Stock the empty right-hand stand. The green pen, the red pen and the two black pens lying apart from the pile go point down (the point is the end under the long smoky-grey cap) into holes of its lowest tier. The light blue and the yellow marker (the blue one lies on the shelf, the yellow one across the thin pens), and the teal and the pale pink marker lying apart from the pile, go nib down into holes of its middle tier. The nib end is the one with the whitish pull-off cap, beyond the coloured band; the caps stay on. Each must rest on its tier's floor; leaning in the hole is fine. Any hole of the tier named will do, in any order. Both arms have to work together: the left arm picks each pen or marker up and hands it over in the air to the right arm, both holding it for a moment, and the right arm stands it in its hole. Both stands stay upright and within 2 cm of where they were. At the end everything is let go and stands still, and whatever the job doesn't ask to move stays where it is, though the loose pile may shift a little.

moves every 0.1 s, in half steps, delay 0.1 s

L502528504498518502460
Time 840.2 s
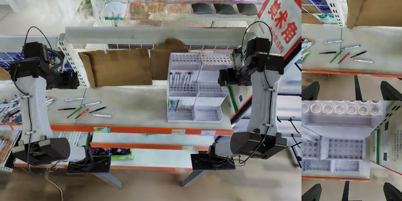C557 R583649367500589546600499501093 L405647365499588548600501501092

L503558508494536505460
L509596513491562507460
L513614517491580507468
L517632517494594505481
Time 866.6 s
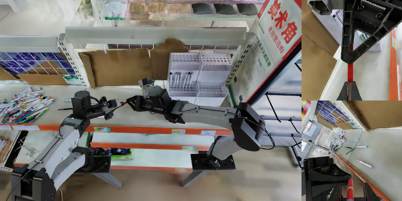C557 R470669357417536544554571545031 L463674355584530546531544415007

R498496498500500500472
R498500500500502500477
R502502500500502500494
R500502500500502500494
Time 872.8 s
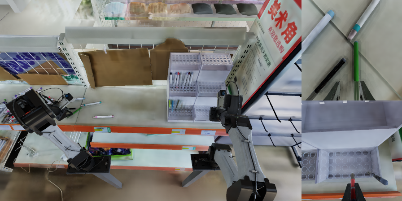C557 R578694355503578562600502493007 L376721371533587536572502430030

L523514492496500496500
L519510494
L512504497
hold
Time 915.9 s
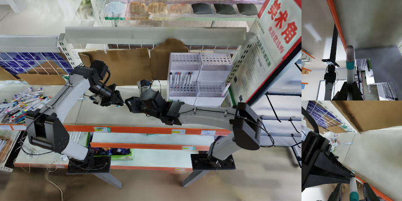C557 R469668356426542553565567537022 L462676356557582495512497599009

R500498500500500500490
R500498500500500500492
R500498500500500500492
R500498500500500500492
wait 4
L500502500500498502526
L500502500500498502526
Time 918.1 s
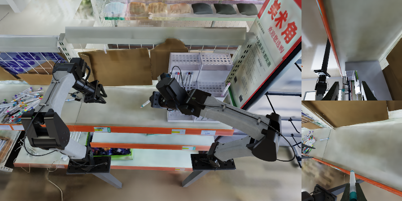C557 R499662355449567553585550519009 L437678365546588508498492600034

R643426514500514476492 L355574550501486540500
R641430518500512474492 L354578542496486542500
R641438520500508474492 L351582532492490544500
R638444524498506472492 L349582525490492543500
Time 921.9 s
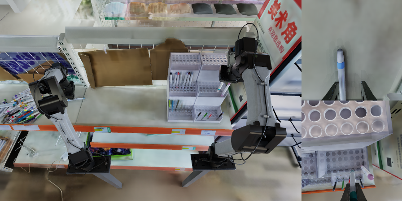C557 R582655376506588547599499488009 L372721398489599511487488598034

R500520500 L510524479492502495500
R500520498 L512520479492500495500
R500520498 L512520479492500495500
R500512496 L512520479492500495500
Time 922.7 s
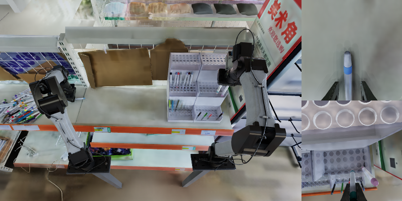C557 R582660376506588547599499488009 L373724395490599507487491599034

L504500498
hold
hold
hold
R500512500 L502502498500500500478
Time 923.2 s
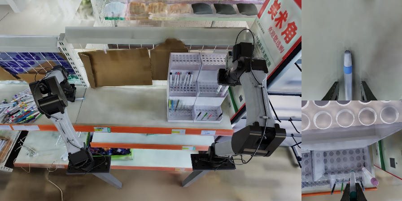C557 R582660376506588547599499488009 L373724396491599508487491599034

R500524500 L500502498500500500478
R500534498 L500502500500500500490
R500536498 L500496502
R500530498 L500496502502500502487
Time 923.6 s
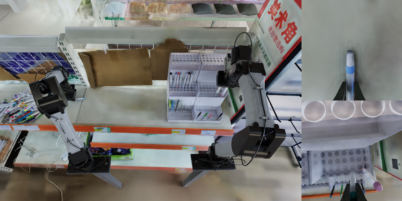C557 R582664377506588547599499488009 L373724395491599507487492599013

R500524498 L500496502502500502487
R500512498500500500514 L500496504502500502491
R500504498500500500513 L500496504502500502491
R500500500500500500510 L500496504502500502491
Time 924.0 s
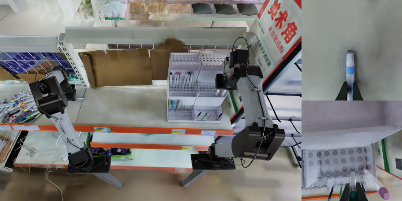C557 R582667376506588547599499488016 L373724395491599506487493599009

L500496504
L500496504
L500496504
R499474494 L498496502
R499448486 L498496502
R480414476504498502500 L497470486
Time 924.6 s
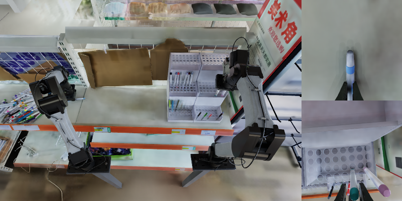C557 R582667375506589545599499488021 L373724395491599506487492599009

R464392477510498505500 L497442468
R415418467513494515513 L511402445502500498491
R373444461516492523513 L520366435508500497491
R350468449513492531507 L559364443515500487491
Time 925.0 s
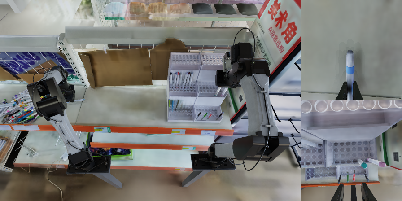C557 R573654369500588548600503494030 L375717388492600504487495599009

R348482445509496533500 L600382452518502477491
R350498449507498537500 L638410461515504467491
R353506455505502537500 L661426470514504459491
R357514460505502539500 L671430474514504455491
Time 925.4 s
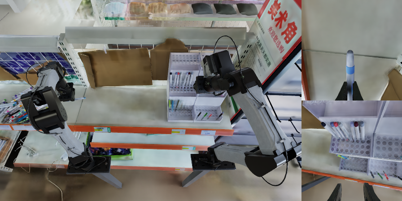C557 R544650360477581554597521511034 L389699378501600510489490599009

R357520464505502541500 L673430473512504455491
R360528468505502541500 L672432464510508453491
R360536470505498541500 L672434454506510452491
R362544474507496541500 L669440442498514452491
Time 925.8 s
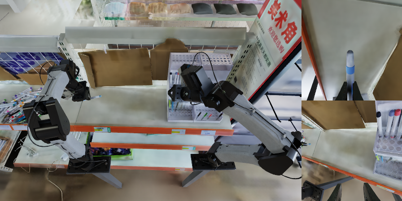C557 R515652354452568556587543523034 L416690373521597514493487599009

R364548474507494539500 L670440438494518451491
R367558483505492533500 L664446434488520453491
R368568493502492526500 L658448431484520454491
R387576510499496514500 L636454437481518460491
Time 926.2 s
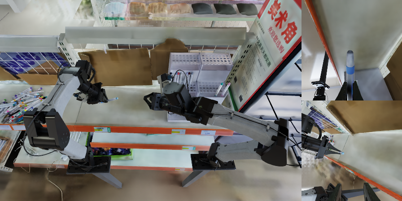C557 R489655350429545555568563536034 L443683364542591508505490599009

R402574524498498506500 L615458444481516464491
R427564532 L573466464486508475491
R441554529494502496500 L540472479491502483491
R462530519 L519476492495498490491
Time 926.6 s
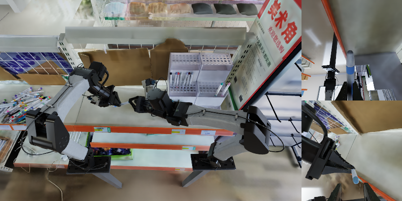C557 R474666354426541553564566538034 L458680357553585497513496599009

R475500512 L513478493497498492491
R481480508501502506500 L513478493497500492491
R483478507501502506500 L513480493499500492491
R485484507 L512480499501500492491
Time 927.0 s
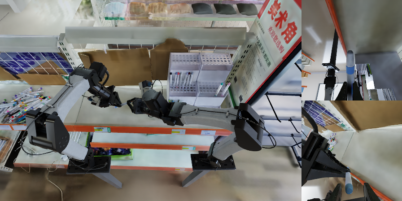C557 R471670355427543553566565538034 L459679356555584495512498599009

R487484507 L508482503
R490490505 L504484504
R496498504 L502490502
R498502504 L500496500
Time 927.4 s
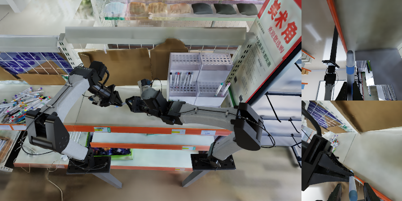C557 R470668356426542553564567538034 L460678356557582495512498599009

hold
hold
hold
hold
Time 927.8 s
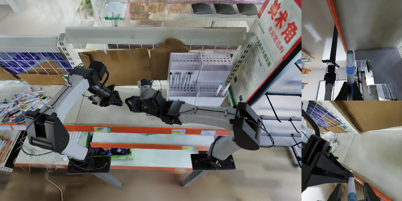C557 R469668356426542553564567537034 L460677356557582495512497599009

R502500500500500500466
R502500500500500500466
R502502500500500500490
R502502500500500500492
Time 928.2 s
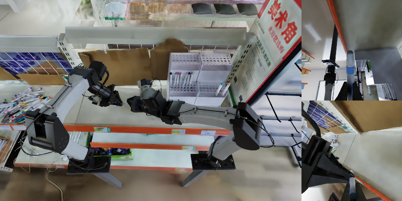C557 R469668356426541553564567537010 L460677356557582495512497599009

R502504500500500498492
R502504500500500498492
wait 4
L498500500500500500517
L500500500500500500517
L500500500500500500512
hold
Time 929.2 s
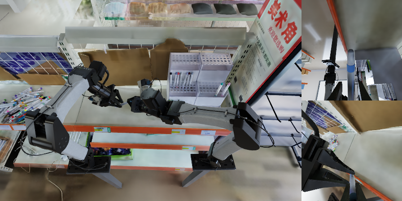C557 R470668356427542553565567537010 L460677356557582495512497599025

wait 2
R530490499499502494492 L472490504
R560480499495504488492 L443482507500498502500
R600450500496508482492 L402488520503488508500
R624416504497512484492 L377500528507480513500
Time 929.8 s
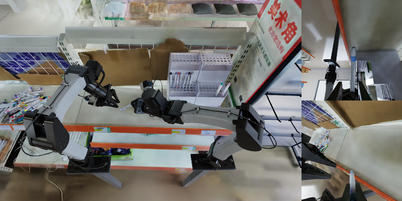C557 R477672355433553552573560532010 L455675355557582495509500600025

R634396505499512484492 L355522528506470521500
R638394506502512482492 L345534527504466528500
R640404508500510480492 L340544521497464532500
R640412510500510478492 L336550514491464531500
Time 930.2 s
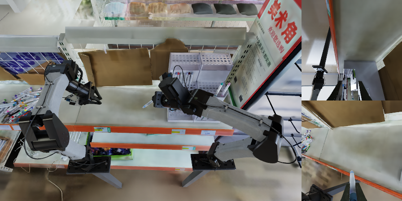C557 R502662356450568554586547521010 L431676361549587508488498599025

R639420514498508476492 L334558512485468531500
R639424516498506476492 L334564514479470530500
R638432524498502476492 L334562518479474530500
R636438530498500474492 L332558518480476528500
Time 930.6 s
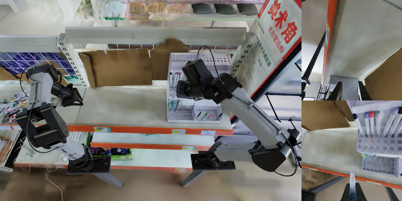C557 R530652359471579554595530507010 L406683363535593512467501594025

R629452545496496472492 L330560516480480528500
R625466559494494471492 L330562514480482528500
R615476564492492471492 L333564510480486528500
R607480563494490473492 L331566508478488528500
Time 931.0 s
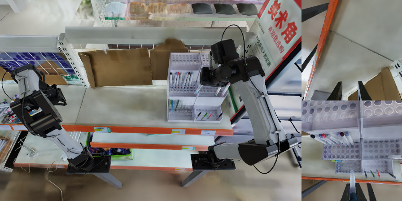C557 R557644367490585551599513496010 L379690368522597509453503588025

R586494555496490478492 L331568508478492528500
R571510544498490482492 L331570506478492528500
R538530523499490490492 L339568502480494528500
R515540513500492496492 L343568501480496528500
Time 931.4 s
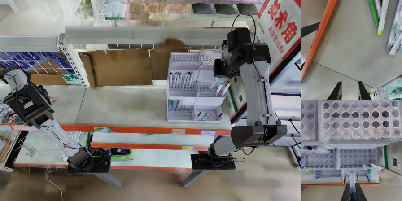C557 R573645377502588548600501496010 L353699372509600503447502585025

R500538498498492500492 L366560497482498525500
R497516492 L384556494482498523500
R497496490 L427544490485498515500
R495492490 L459532486487500509500
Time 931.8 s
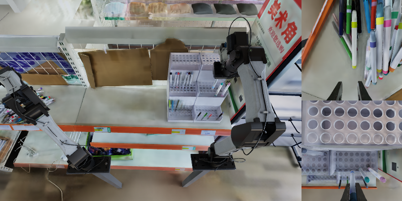C557 R574651378503589546600498498010 L334705374497600498444499583025

R497496492 L479526486490500503500
R497498494 L483524487492500503500
R495498494 L485526487492500501500
R494498498 L487528487492500501500
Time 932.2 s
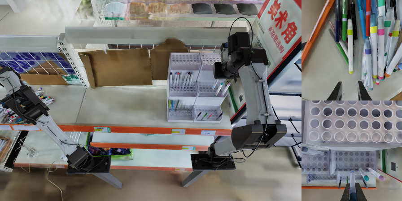C557 R574650378502588548600498499010 L331706374494600497444499583025

R496500498 L489526487492500499500
L493518489494500499500
L499510494
L500502498
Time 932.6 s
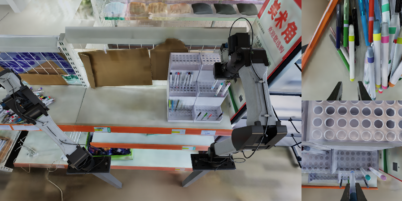C557 R574650377501588548600500499010 L330709372494600494445502583025

hold
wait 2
R502504500 L496510496
R502510498 L489520491
R500514498 L489530487
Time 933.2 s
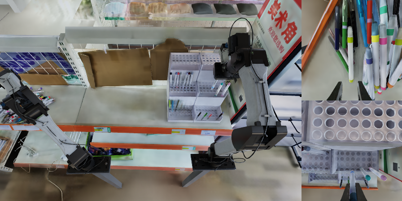C557 R574650377501588548600500499010 L329709373493600495445500583025

R500514498 L493538485
R500514500 L499542488496498496500
R500514500 L503542492497498494500
R500518500 L503538492496500496500
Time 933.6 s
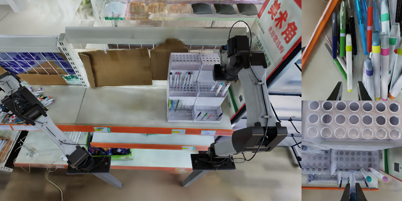C557 R574653377501587548600500499010 L327713371492600495444500583025

R500518500 L503536492
R500520500 L505534492
R500522500 L505532492
R500522500 L507528493
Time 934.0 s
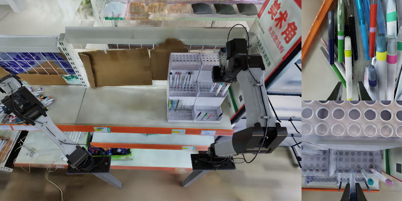C557 R574656378501587549600500499010 L326717371492600495444500583025

R500522498 L507528493
R500514498 L505524492
R500506498 L505522492
L505520492
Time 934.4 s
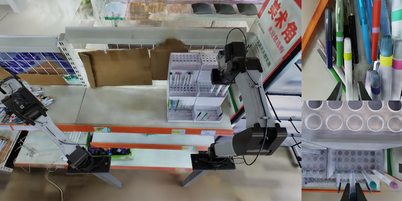C557 R574659377501588548600500499010 L326720371492600495444500583025

L505516492
L505514492
L505512492
L506512495
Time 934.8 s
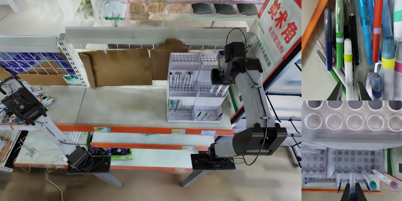C557 R574659377501588548600500499010 L326720371492600495444500583025

L504510494
L504506498
L502502498
L500500500
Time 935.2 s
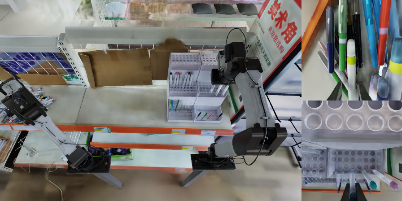C557 R574659377501588548600500499010 L327722370494600494444502583025

hold
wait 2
R500512500 L500500500500498500475
R500524502 L500500500500500500475
R500536498 L500500502500500500491
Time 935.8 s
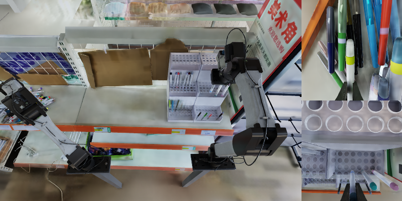C557 R574660378501587549600500499010 L327722370494600493444502583009

R500540498 L500500500500498500491
R500534498 L500500500500498500491
R500528496
R500516496498500500514
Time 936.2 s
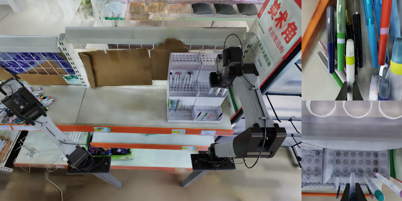C557 R574665378501587549600500499010 L327722370494600493444502583009

R500508496498500500513
R500504498498500500510
R500504498
R500504498
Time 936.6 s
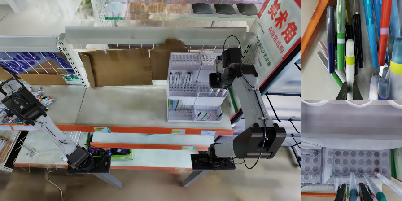C557 R574666378501588548600500499021 L327722370494600493444502583009

R500504498
R499480490 L500468500
R499456484 L500438500
R488418477504500502500 L518398506506502499491
R474390478512498505500 L535370509510502501491
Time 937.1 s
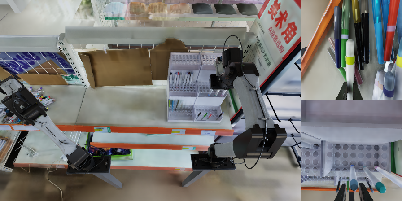C557 R574664374501590545600500499021 L329719368497599490444507582009

R436416469513496513513 L584374507516502495491
R401444463514494521513 L615372514525500494491
R383470454510496529506 L653386513527504488491
R380480450507498533500 L672412509524506482491
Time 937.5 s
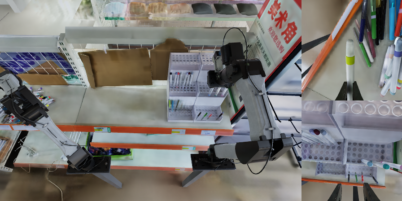C557 R563652369493586550600505506033 L341704365503600491444509582009

R380494450505500535500 L676430503524506480491
R379502454503502534500 L675436501526508480491
R381510458501502536500 L675434501528510480491
R385514464501504534500 L675436501530512480491
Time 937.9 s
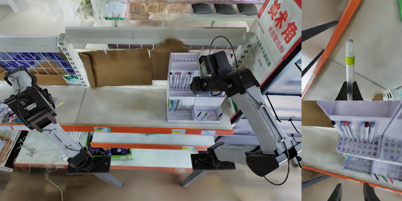C557 R540649360472580554596522517034 L368696363513599497449509585009

R386520468501504534500 L677440499530516480491
R386524470501504534500 L677444497530520478491
R390530473501504534500 L677446495528526476491
R390534477503502534500 L679448491528528474491
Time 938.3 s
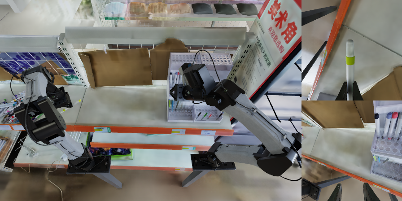C557 R518651355453569554588540526034 L396688362522597506459504591009

R391538479503502532500 L680452487524532472491
R393542479501500530500 L680454485521534470491
R395548487502498528500 L680456483515538467491
R394558493500498522500 L680458479511540465491
